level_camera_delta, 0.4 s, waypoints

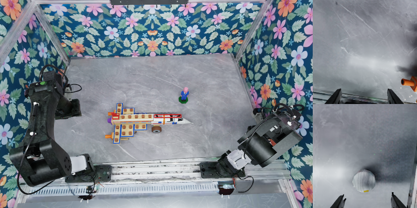R 489 822 318, 0 97 23, 100 -1 6, 58. L -366 705 362, -4 99 13, 98 1 20, 54. Camera 877, 1 86 51, 100 -1 0

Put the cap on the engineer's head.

R494501501502499502499 L500500500500500500499
